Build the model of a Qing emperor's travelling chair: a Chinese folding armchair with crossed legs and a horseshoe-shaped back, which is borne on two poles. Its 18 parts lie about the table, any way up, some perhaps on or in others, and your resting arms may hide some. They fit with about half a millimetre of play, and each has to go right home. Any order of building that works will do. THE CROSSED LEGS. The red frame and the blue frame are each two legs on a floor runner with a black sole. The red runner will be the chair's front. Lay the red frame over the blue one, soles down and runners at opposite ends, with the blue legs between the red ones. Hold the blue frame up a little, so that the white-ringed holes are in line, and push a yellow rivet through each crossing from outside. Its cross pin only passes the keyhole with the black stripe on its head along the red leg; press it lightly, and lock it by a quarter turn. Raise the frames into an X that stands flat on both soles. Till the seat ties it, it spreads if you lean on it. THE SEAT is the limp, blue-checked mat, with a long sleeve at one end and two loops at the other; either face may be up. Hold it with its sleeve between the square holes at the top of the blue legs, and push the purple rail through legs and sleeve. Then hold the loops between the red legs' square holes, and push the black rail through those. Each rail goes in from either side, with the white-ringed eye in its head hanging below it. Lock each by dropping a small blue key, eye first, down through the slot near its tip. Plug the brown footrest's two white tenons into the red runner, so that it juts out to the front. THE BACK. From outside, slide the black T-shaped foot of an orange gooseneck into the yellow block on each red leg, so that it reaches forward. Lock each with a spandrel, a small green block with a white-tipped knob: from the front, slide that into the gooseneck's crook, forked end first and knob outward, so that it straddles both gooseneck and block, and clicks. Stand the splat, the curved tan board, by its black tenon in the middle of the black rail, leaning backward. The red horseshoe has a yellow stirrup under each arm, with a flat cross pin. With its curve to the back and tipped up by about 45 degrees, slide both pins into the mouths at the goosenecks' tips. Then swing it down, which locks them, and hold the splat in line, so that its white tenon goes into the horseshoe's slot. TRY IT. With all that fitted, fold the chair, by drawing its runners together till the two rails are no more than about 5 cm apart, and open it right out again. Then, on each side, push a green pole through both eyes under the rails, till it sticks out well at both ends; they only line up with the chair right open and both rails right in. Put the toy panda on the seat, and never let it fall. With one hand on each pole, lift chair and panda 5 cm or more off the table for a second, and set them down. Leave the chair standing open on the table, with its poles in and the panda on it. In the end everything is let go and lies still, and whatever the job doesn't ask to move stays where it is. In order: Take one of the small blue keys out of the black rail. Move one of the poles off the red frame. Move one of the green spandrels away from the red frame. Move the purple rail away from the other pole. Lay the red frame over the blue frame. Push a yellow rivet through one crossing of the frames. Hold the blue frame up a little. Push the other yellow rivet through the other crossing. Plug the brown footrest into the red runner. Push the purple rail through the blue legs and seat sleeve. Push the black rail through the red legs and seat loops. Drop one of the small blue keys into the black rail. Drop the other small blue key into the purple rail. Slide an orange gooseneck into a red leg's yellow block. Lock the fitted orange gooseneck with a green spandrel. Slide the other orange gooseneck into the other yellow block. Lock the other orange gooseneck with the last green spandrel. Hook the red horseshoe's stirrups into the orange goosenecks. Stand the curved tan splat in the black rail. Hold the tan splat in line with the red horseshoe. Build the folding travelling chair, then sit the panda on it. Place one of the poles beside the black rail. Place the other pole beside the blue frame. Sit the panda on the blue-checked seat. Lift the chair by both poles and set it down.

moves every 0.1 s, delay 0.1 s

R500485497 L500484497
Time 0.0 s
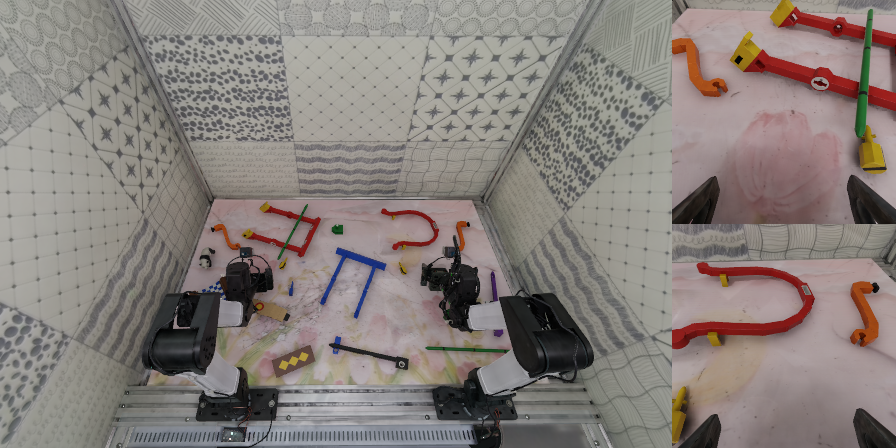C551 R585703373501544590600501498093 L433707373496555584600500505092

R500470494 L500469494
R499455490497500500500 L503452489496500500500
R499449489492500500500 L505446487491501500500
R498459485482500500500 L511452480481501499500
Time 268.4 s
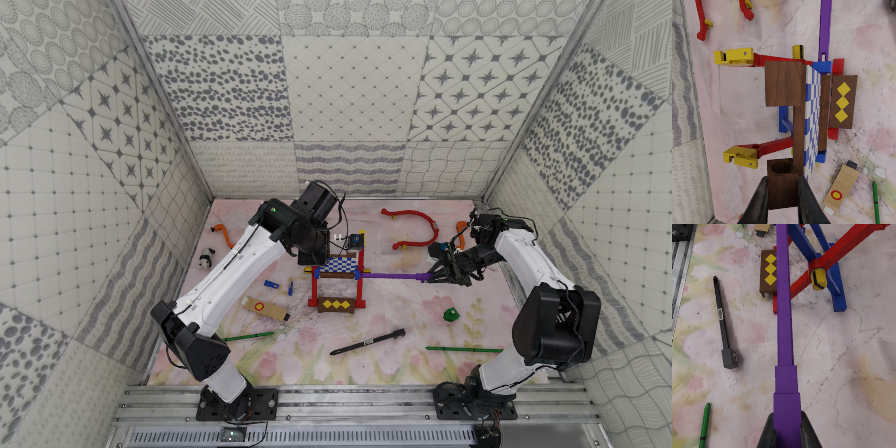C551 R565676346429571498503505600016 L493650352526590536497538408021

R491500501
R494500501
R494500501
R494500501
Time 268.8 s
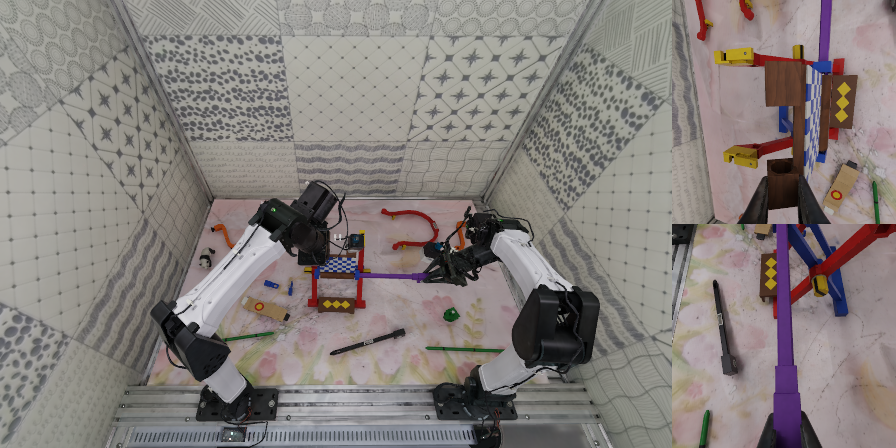C551 R562676346429571498503506600016 L493650352525590536497538408021

R495500501
R494500501
R493501501
R495501501
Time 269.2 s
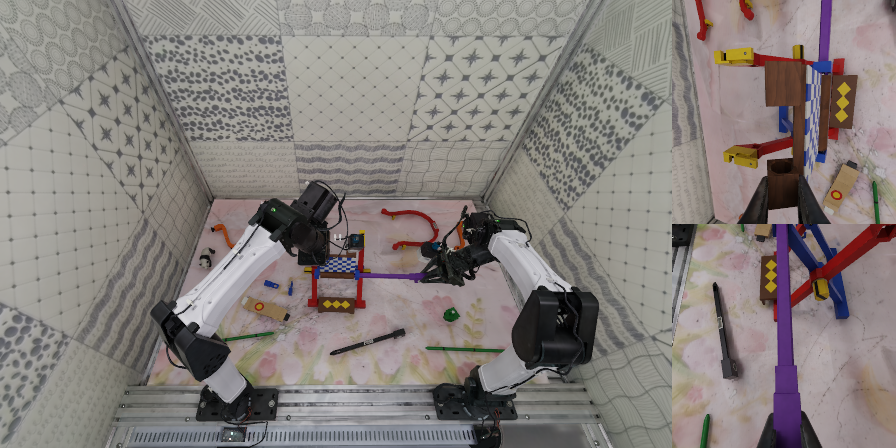C551 R561676346430571498503506600016 L493650352525590536497538408021

R497500501
hold
hold
hold
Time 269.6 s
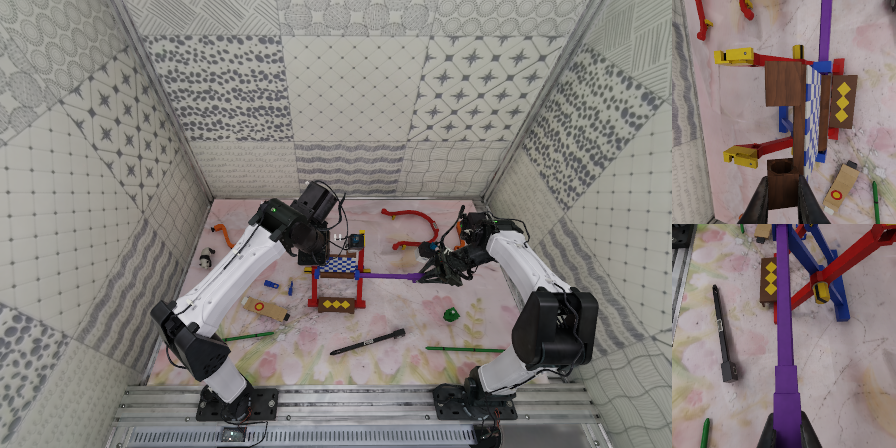C551 R559676346429571498503506600016 L493650352525590536497538408021

R496500501
R492500501
R489500501
R488501501
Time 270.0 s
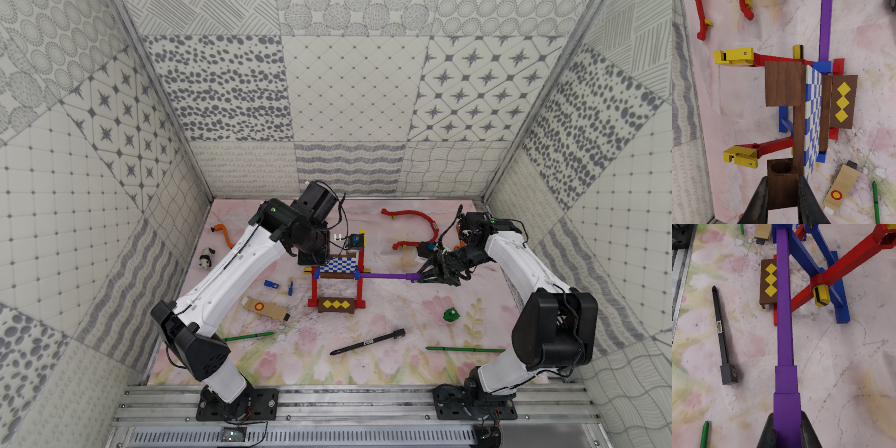C551 R558676346429571498503506600016 L493650352525590536497538408021

R488501501501500500490
R488501501
R489500501
R489500501
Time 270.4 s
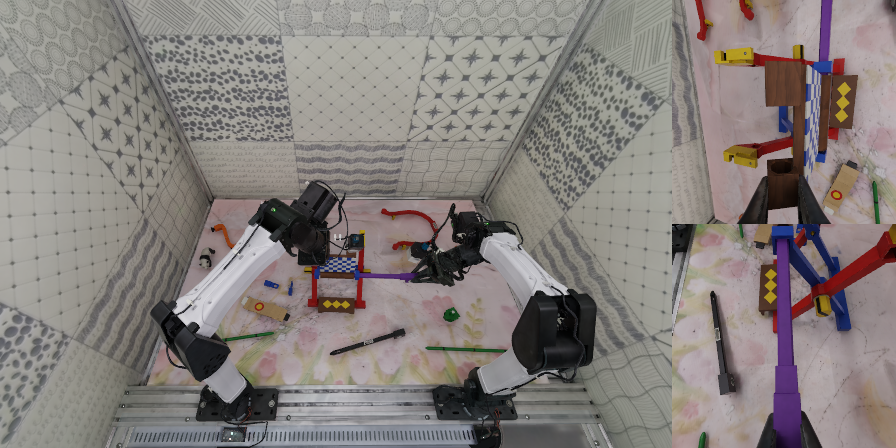C551 R554676347429571498503505600016 L493650352525590536497538408021

R491500501
R492500501
R492500501
R492500501
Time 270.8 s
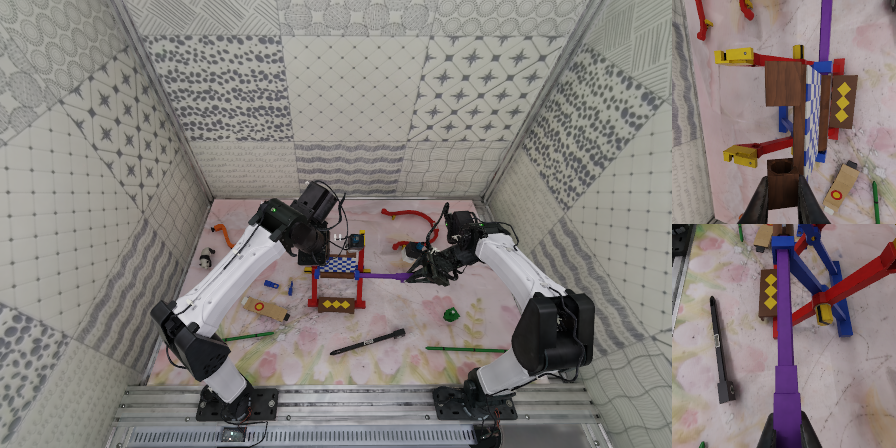C551 R551676347429571498503505600016 L493650352525590536497538408021

R495500501
R498500501
hold
hold
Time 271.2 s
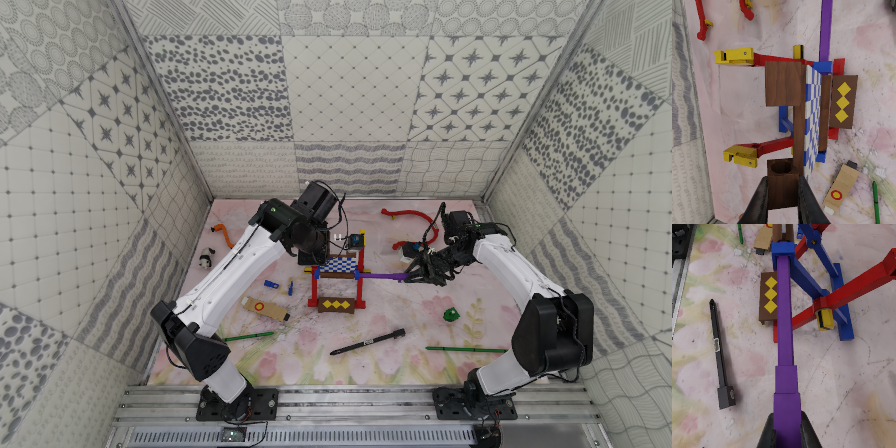C551 R549676347429571498503506600016 L493650352525590536497538408021

R496500501
R491500501
R488500501
R488500501
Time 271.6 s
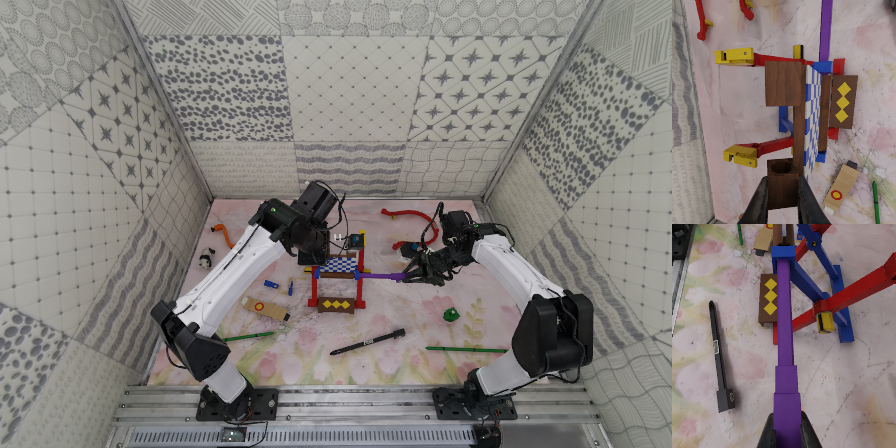C551 R548676347429571498503505600016 L493650352525590536497538408021

R488500501
R488500501
R491500501
R492500501
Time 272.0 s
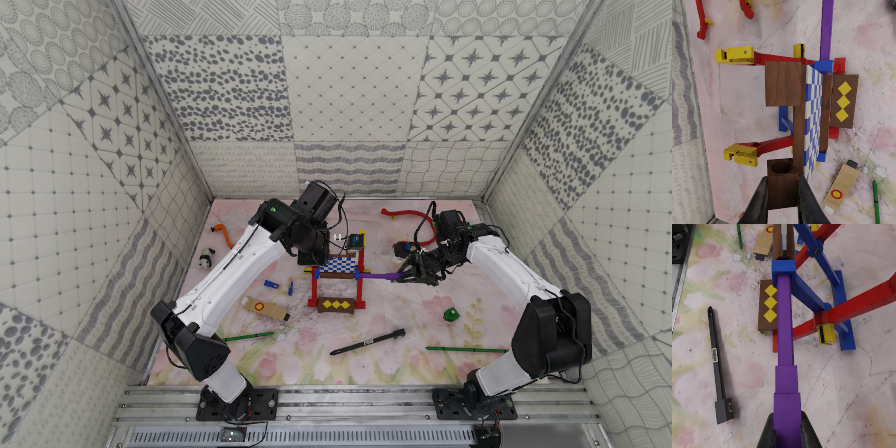C551 R544677347429571498502505600016 L493650352525590536497538408021

R491500501501501499490 L502500500
R490500501 L503500500
R488500500 L503500501
R487499501 L503500501
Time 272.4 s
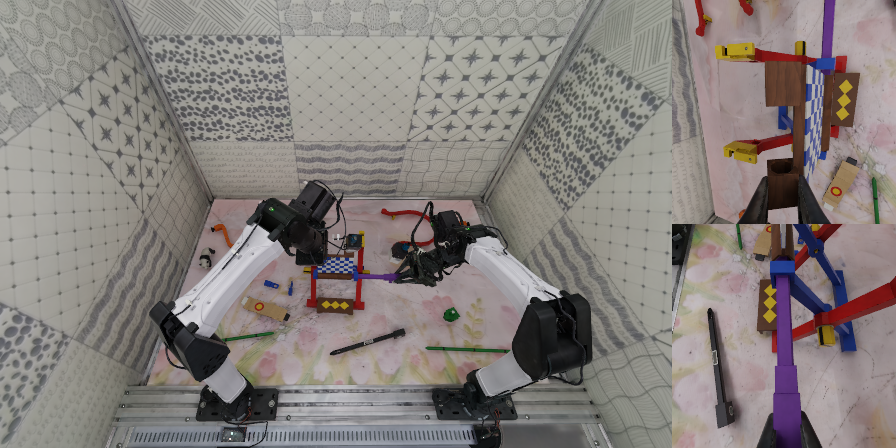C551 R543677346430571498503505600016 L492650352524590536497538408021

R486499502 L505500501
R488498503 L506499501
R489497503 L506499501500500497490
R490496503 L507499501500500497490
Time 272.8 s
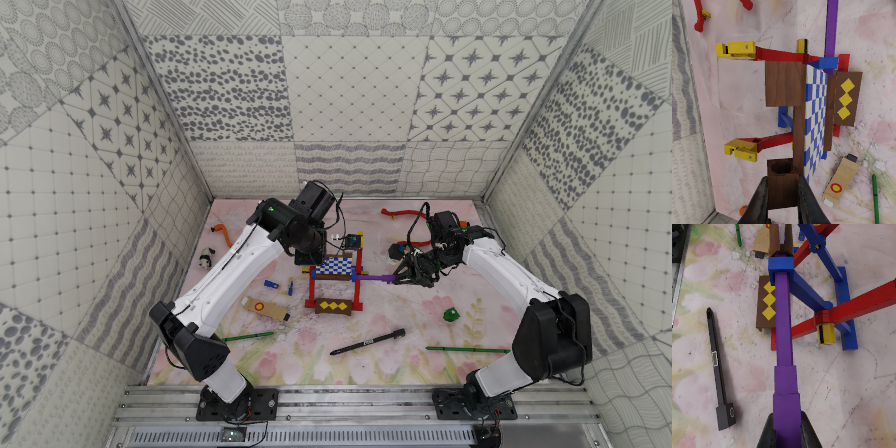C551 R542678346431573498503506600016 L491650352523590536497538408021

R490496503 L507499501500501497490
R490496503 L507499501500501497490
R490496503 L507499501500501497490
R490496503 L507499501500500497490
R490496503 L506499501500500497490
R490496503 L506499501500500497490
R490496503501500503490 L506499501500500497490
R490496503501500503490 L506499501500500497490
R490496503501500503490 L506499501500500497490
R490496503501500503490 L506499501500500497490
R490496503 L506499501500500497490
R493497502501501502490 L506499501500501497490
R496497500502502501490 L506499501
R498497499502503501490 L506499501
R500498498502503500490 L505500501
R502499498501503499490 L504500501
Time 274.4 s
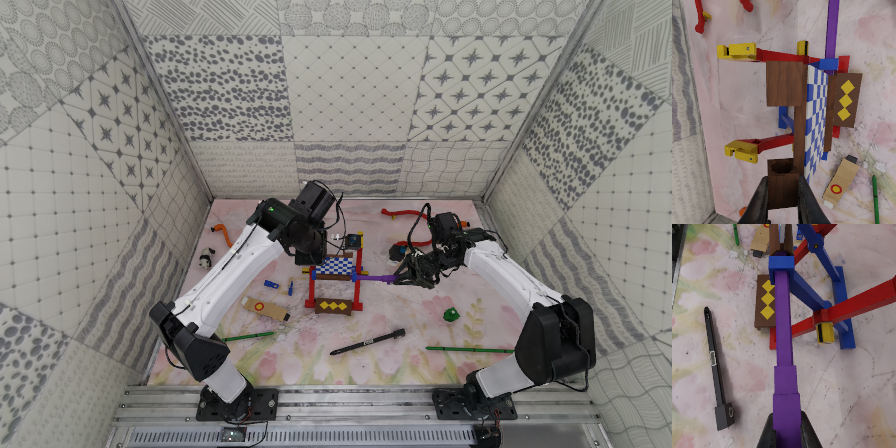C551 R542677345432573501505503600016 L491650352523590536497538408021

R503499498500503499490 L503500501
R502500499499503499490 L503500501
R501500499498503499490 L502500501
R500501500498502500490
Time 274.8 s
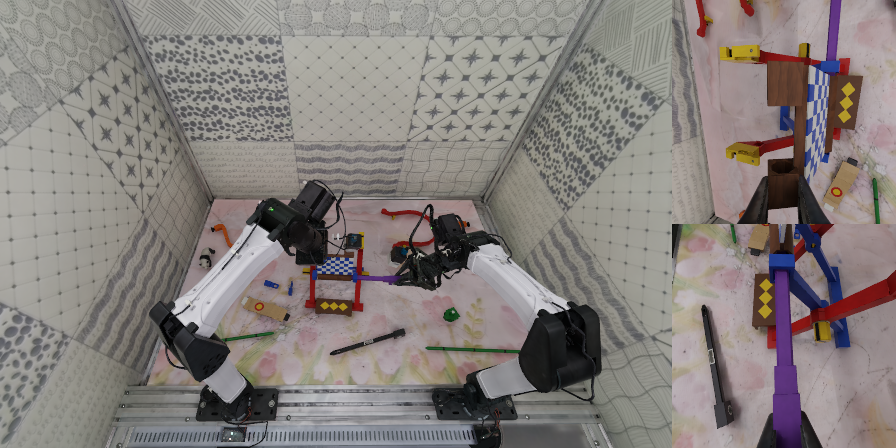C551 R543677345432573503506501600016 L492650352525590536497538408021

R500501500498502500490
hold
R497500500498502500490
R494500499497502500490
R494500499497502500490
R492500498497501500490
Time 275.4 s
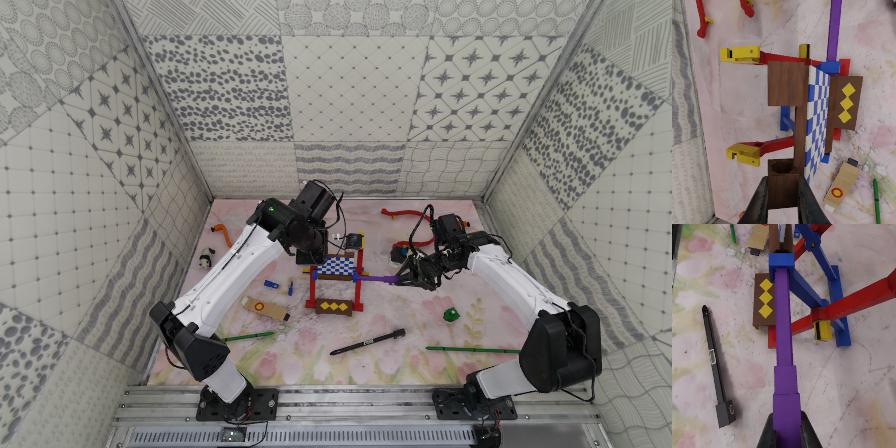C551 R543677345432574503506501600016 L492650352525590536497538408021

R489499498497501500490
R489499498
R490498499
R490498499
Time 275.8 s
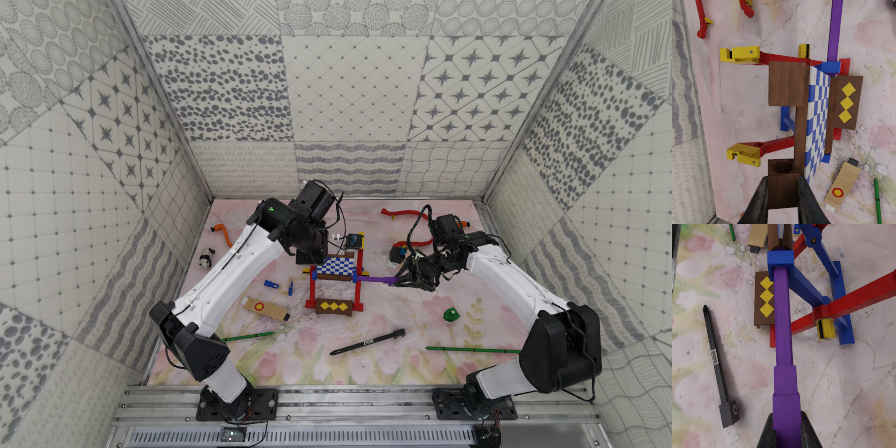C551 R543677344433575503508503600016 L492650352525590536496538408021

R490497500
R490497500
R490497500
R490497500
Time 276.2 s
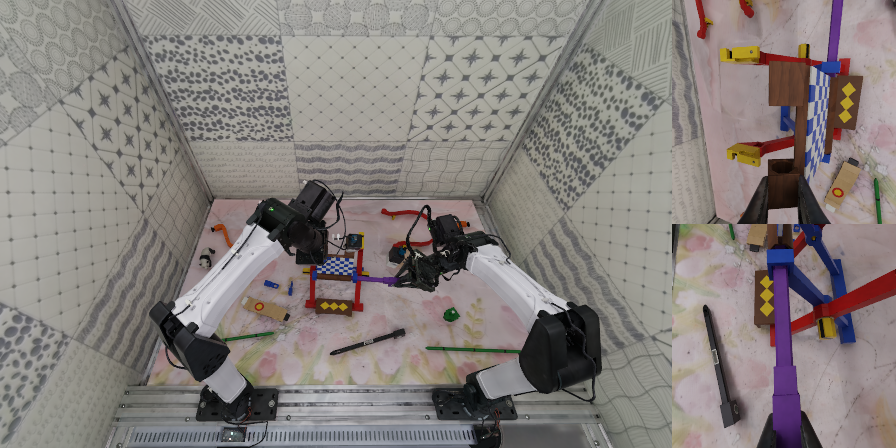C551 R543678344434575503509504600016 L492650352525590536496538408021

R491497500
R490497500
R490497500
R490497500
R491497500
R491497500
R490497500
R494497500500499501490
R497497500
R498497500
R500497500500499499490
R503497501501499498490
R504496502
R503497502
R502497501
R501497502
R501497502
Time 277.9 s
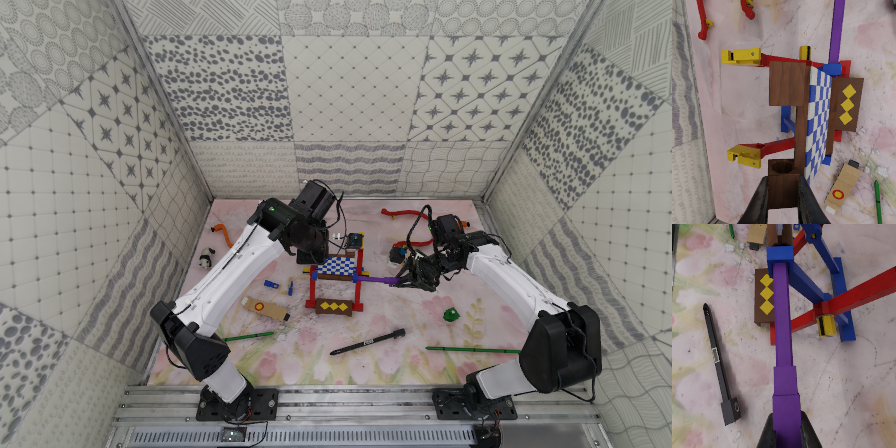C551 R543678344434575502509504600016 L493650352526590536496538408021

R501497502
R501497501
R500498501 L498501500
L498501500
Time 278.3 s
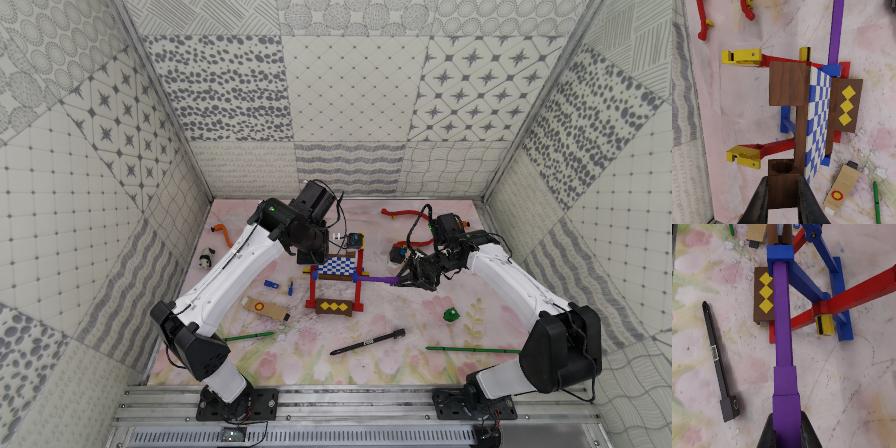C551 R544677344435576503508503600016 L493650352526590536497538408021

L498501500
L498501500
L497501500
L497501500
L498501500
R496500501 L498501500
R493500500499500500490 L498501499
R493499500 L498501500
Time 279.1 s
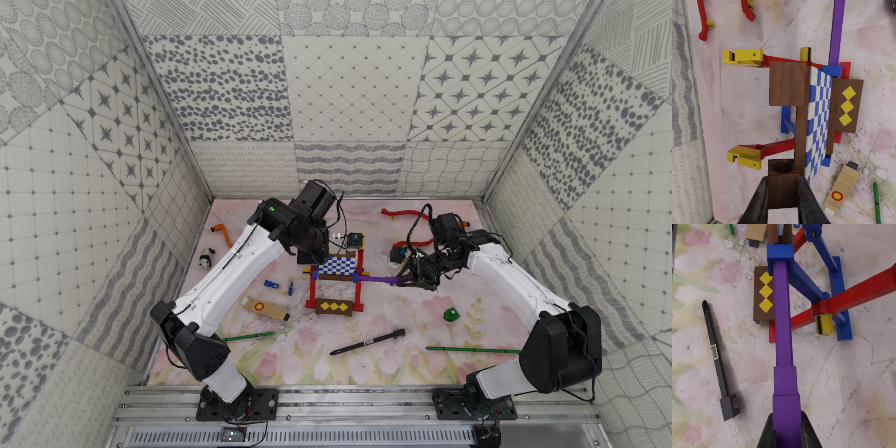C551 R544677344436577503508503600016 L493650352526589536497538408021

R491500499 L498501499
R488500498497501501490 L498501499
R488500498497501501490 L498501500
R489499499497501502490 L498500499
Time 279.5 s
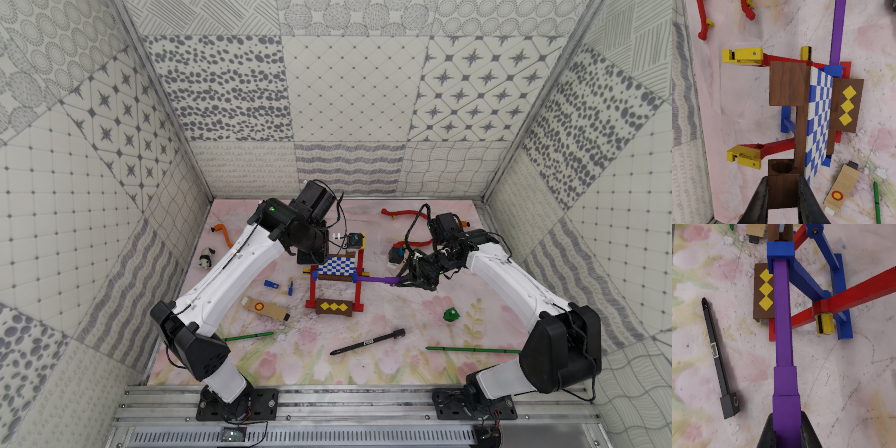C551 R543677344437578503508503600016 L493650352526590536497538408021

R490498500498501503490
R490498500498501503490
R490498500498501503490
R490498500498501503490
R490498500498501503490
R490498500498501503490
R490498500498501503490
R490498500498500504490
R490498500498501504490
R490498500498500504490
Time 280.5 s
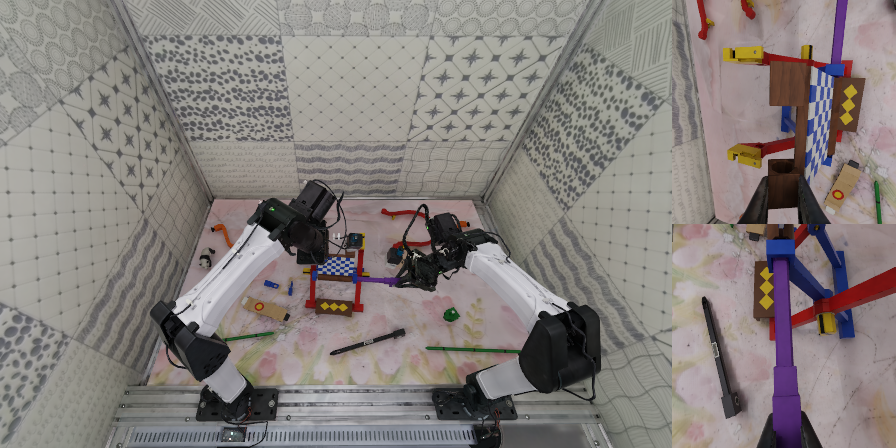C551 R543677343439579502508503600016 L493650352526590536497538408021

R490498500498500504490
R490498500498500504490
R493498500498501503490
R496498499499501502490
R497498499
R500498499499501500490
R503498498
R504498499500502499490
R503498499
R503498499
R503498499
R503498499
R503498499
R503499499
R502499500 L498500500
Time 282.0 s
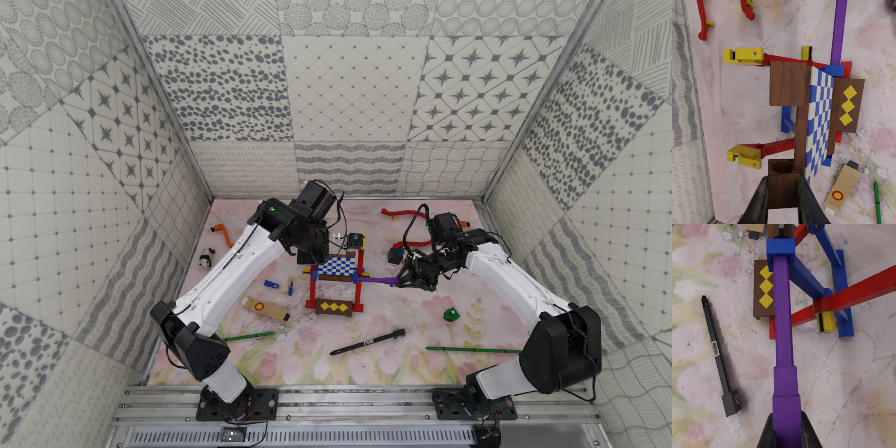C551 R544677343439579503508503600016 L493650352526590536497538408021

L498500500
L497501500
L497501500
L497501501
L497501501
L497501501
R497500500 L497501501
R494500499 L497501501
R493500499 L497501501
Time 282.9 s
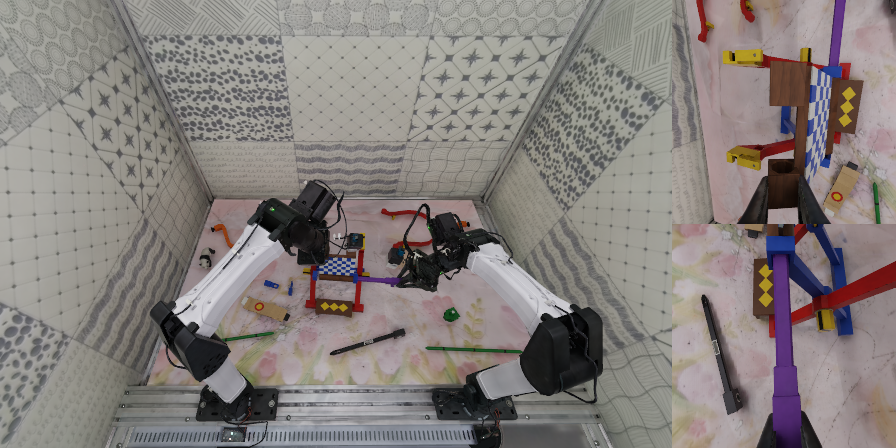C551 R544677343440580503509503600016 L493650352527589536497538408021

R491500499498500500490 L497501501
R488500500 L498501501
R488500500 L498501501
R489500501 L498501501
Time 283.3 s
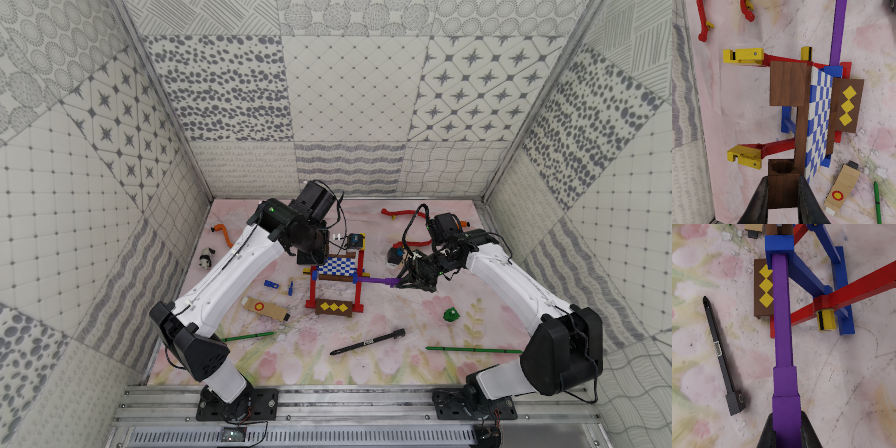C551 R544677343440580502510505599016 L493650352526589536496538408021

R490500502
R491500503
R491499503
R491500503
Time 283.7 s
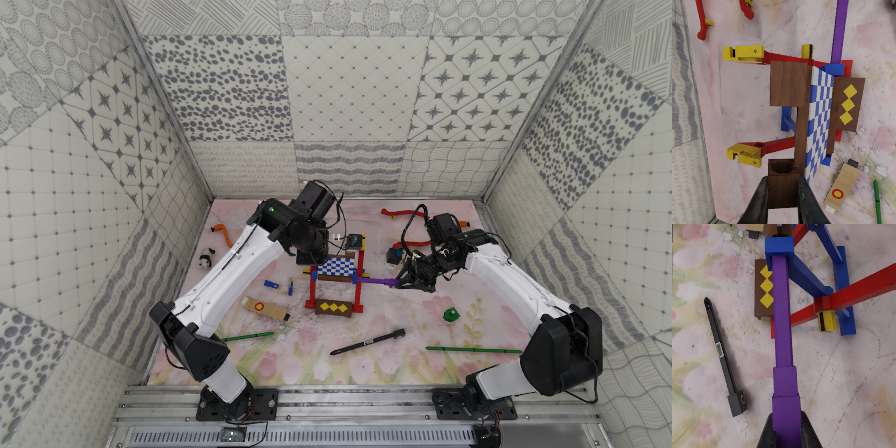C551 R543677342440580502511506599016 L493650352526590536496538408021

R491499503
R491500503
R491500503
R491499503
R491499503
R491500503
R491500503
R492500503
R494500502
R497500501
R498500501501499500490
R501500500501500500490
R503500499
R504500498
R503500499
hold
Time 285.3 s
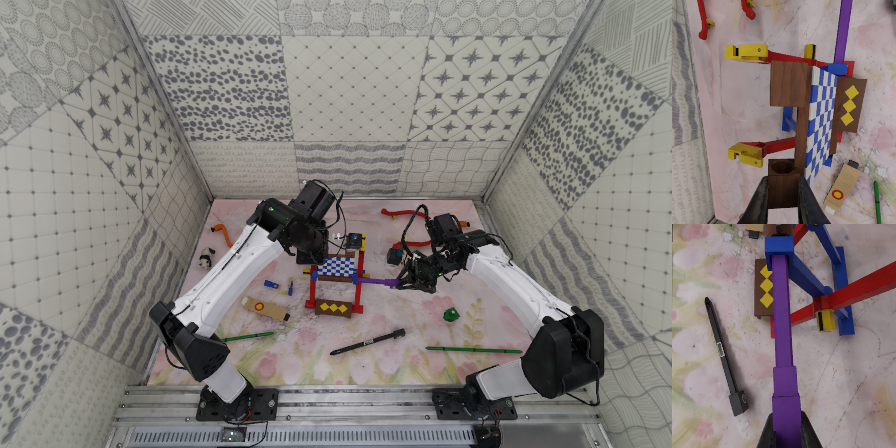C551 R543677342440580503511505599016 L493650352526589536497538408021

hold
hold
L499503500500502500490
L499505501500503499490
L498507502500505498490
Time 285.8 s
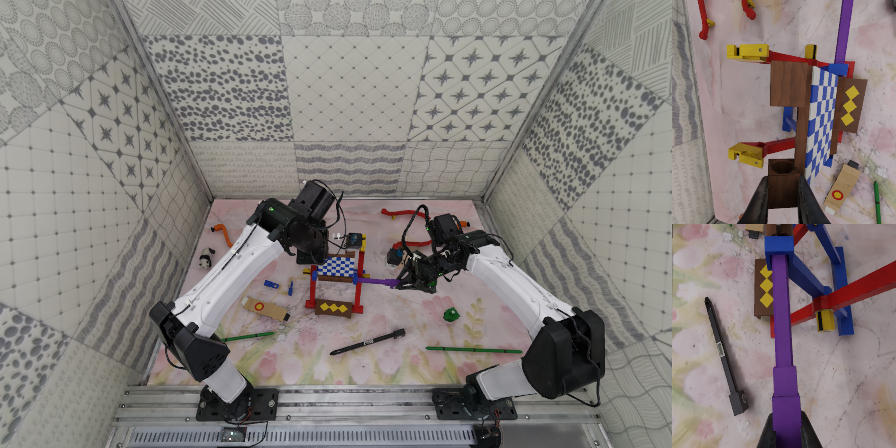C551 R544677341440580502511505599016 L493650352526589537497539408021

L498507500500507498490
L498504498500508499490
L498499495500508499490
R495500501 L498497493500507500490
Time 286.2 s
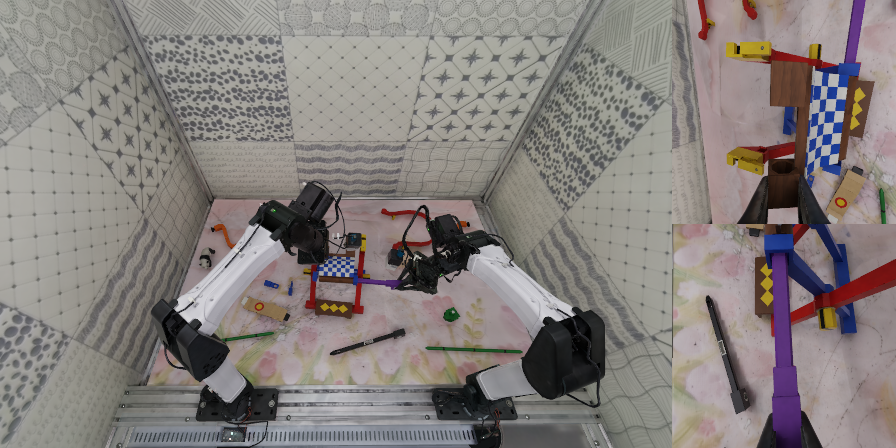C551 R544677341440580502511506599016 L493653354527589536498538408021

R492499501 L498497493500507500490
R490499502501500500490 L498497493500507500490
R488499503 L498497493500507500490
R486499504 L499497492500507500490
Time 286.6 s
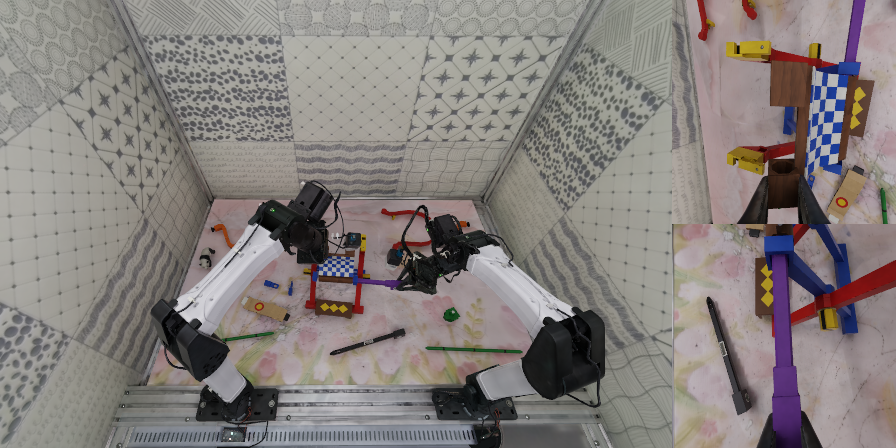C551 R543677341440580502512507599016 L492653355528589536497538408021

R485498504502499501490 L500497492500506500490
R488499504 L500499494500504500490
R488499505 L499501497
R487499505 L498502498
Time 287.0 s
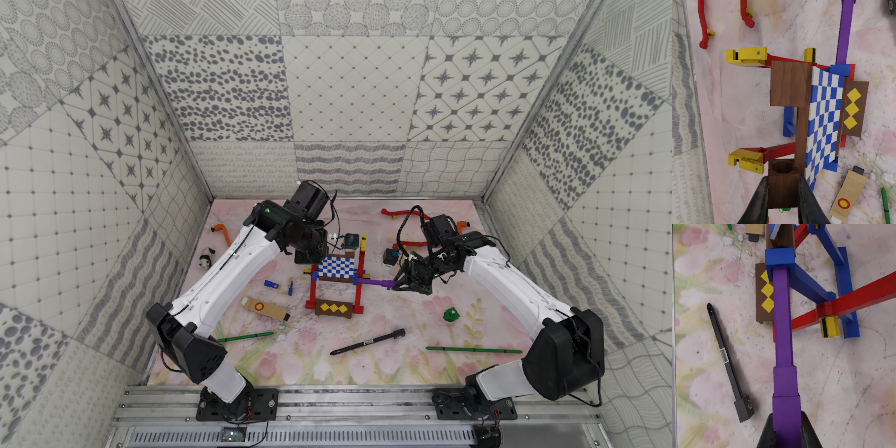C551 R541677341440580502514508599016 L493651353531588535494539408021

R488499505502498500490 L498502500
R487499505502498500490 L498502500
R486498506502498500490 L498502501
R487498506502497500490 L498501501
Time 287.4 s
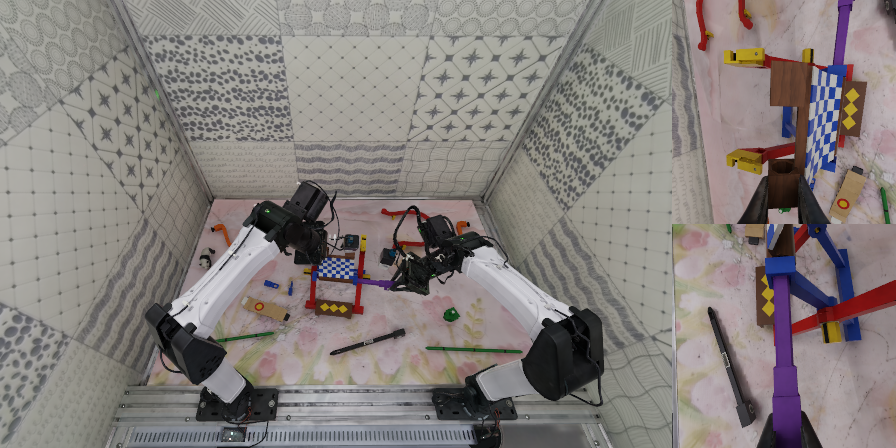C551 R539677340440580502515508599016 L493651353532588534493538408021

R489498507503497501490 L498501501
R492498507503498501490 L498501501
R493498507503498501490 L498501501
R493498507503498501490 L498501501
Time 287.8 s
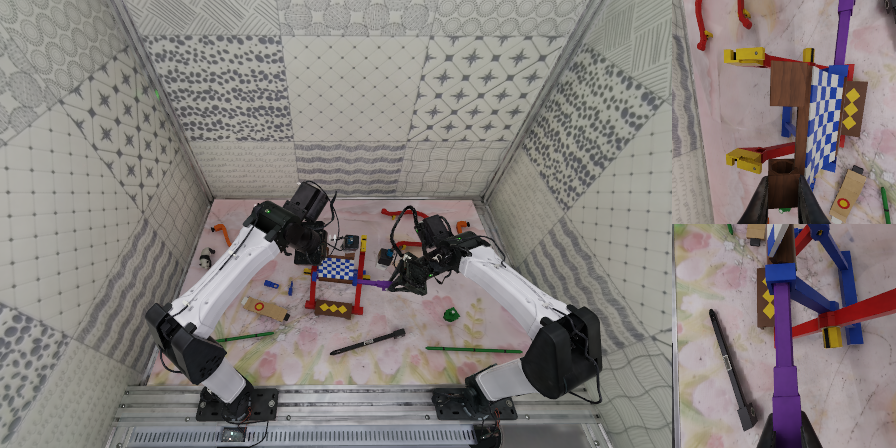C551 R538677340441580501514509599016 L493652353531588534493538408021

R493498507503498501490 L498500501
R493498507503498501490
R495498506503498500490
R498498505503499500490
R499498504503499500490
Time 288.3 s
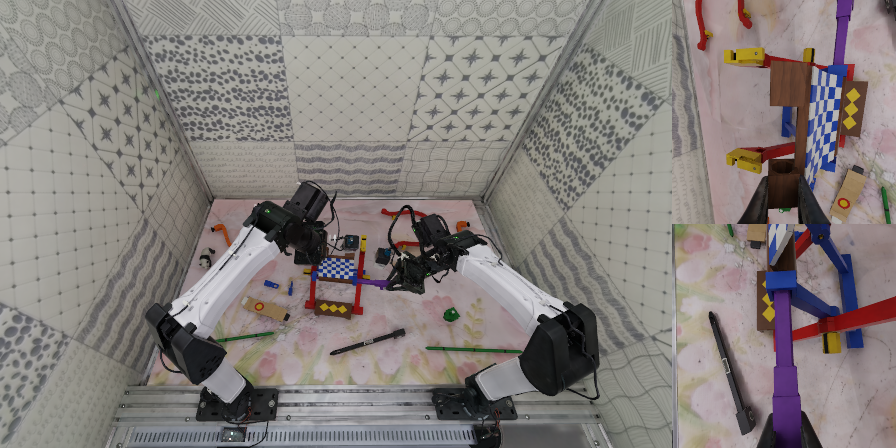C551 R536677341440580501513509599016 L492652353531588535493538408021

R500498503
R500498503
R500498503
R500498503
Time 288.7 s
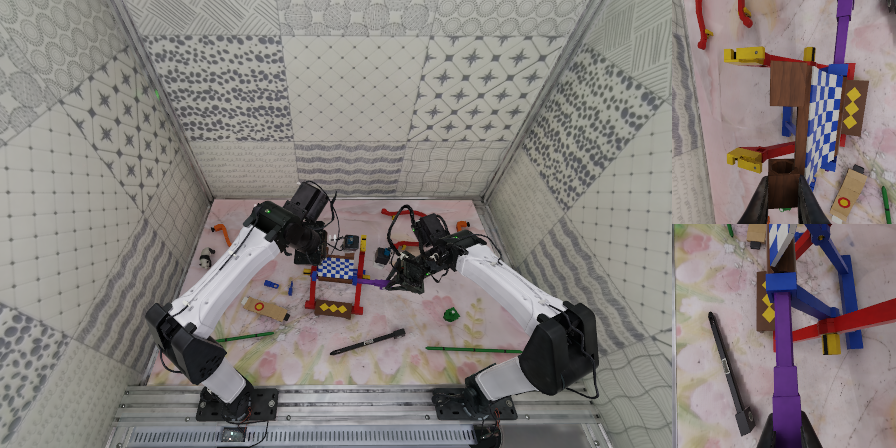C551 R536677341440580501513508599016 L492652353531588535493539408021

R500498503
R500499502
hold
hold
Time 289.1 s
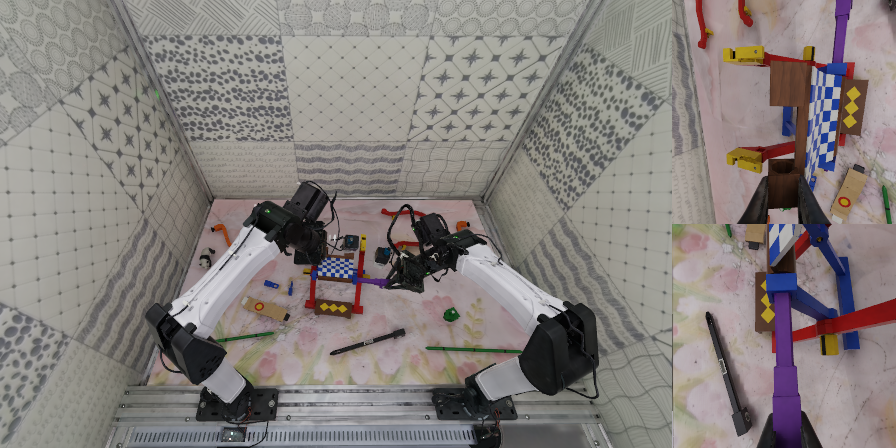C551 R536677342440580502513507599016 L492652353530589535493539408021

hold
hold
L501503502497501500490
L502507506494502500490
L502511508491503501490
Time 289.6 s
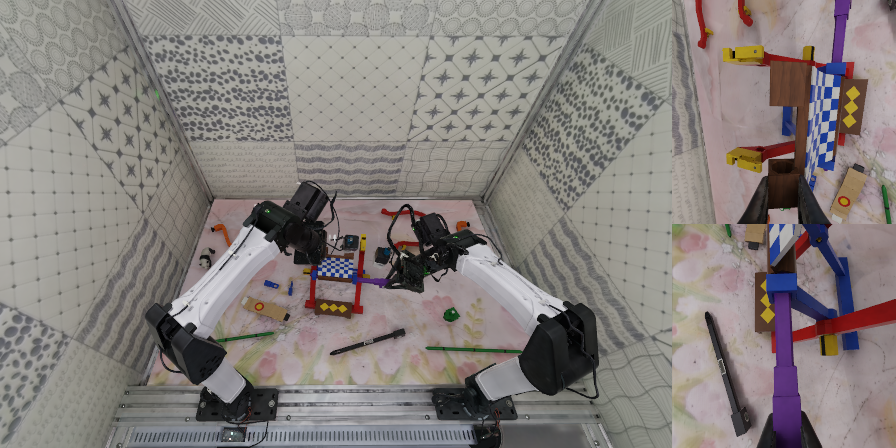C551 R536677342440580502512506599016 L492651353530589535493539408021

L502516507489504501490
L501520511487503501490
L501522514486502501490
L502525518486502501490
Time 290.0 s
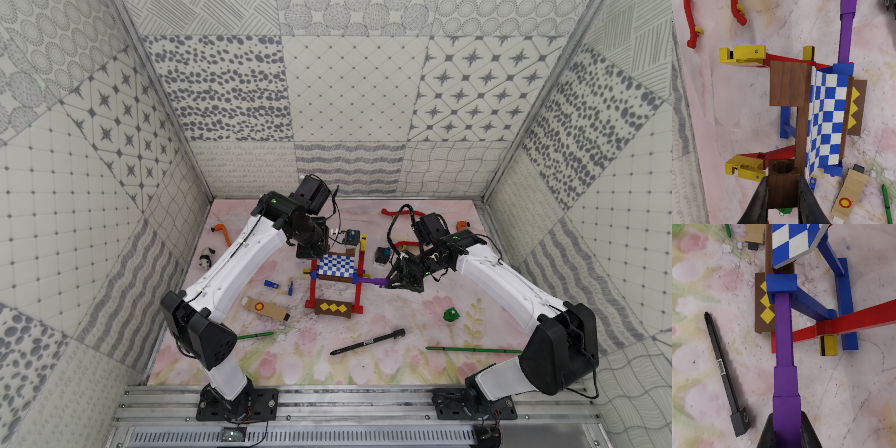C551 R536676342440580503512506599016 L493654357530591528491532406021

L502527518486502501490
L501529515486502501490
L501528513486502500490
L501521507489501500490
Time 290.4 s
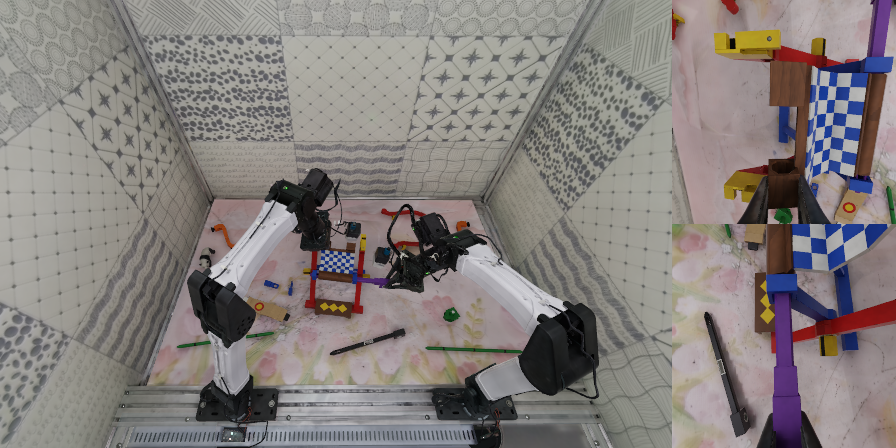C551 R536676342440580503512506599016 L494661365528594519491522403021

L501520504490501499490
L501519502490501499490
L501520503490501499490
L500519503491501499490
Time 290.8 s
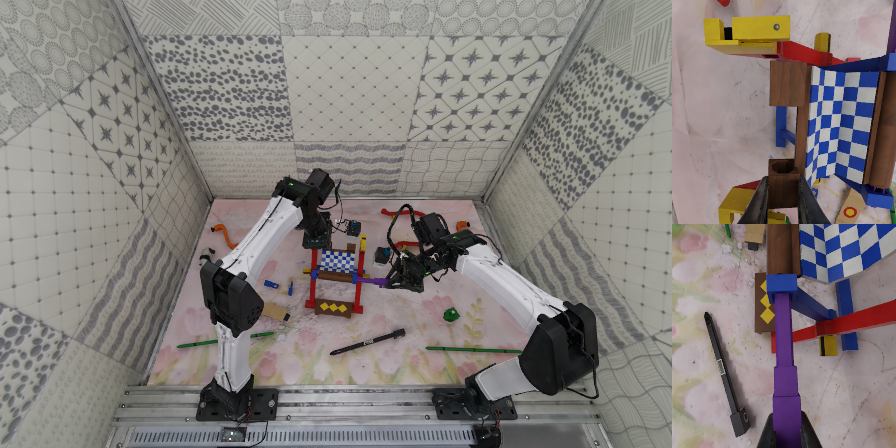C551 R536676342440580503512506599016 L495666367527595512490516402021

L499517502492501499490
L499514502493500499490
L499514503494500500490
L499515503494500500490
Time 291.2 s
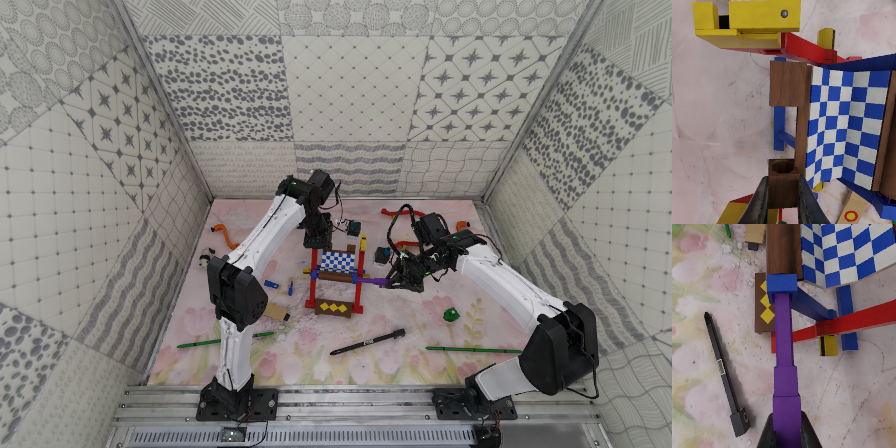C551 R536676342440580503512506599016 L495669369527596509490512401021

L499516503494500500490
L498515503494500500490
L498512503495500499490
L498509501495500499490
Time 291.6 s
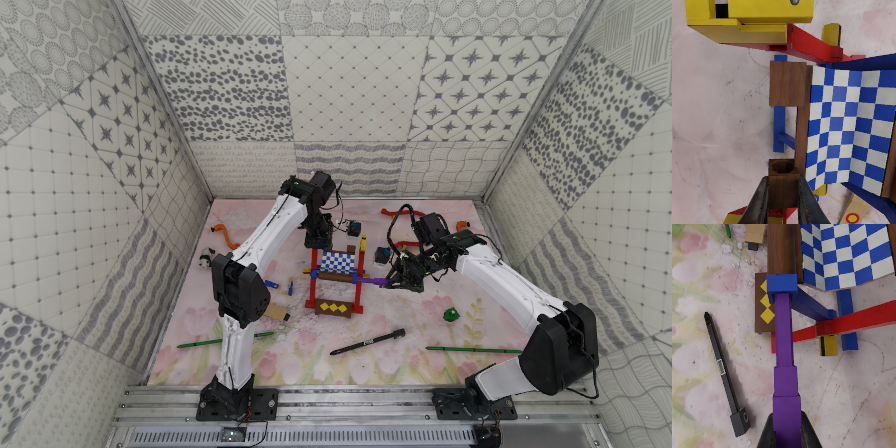C551 R536676342440580503512506599016 L495671370526596507490510401021

L499508500496500499490
L499507499496500499490
L499508499495500499490
L499508499495500499490
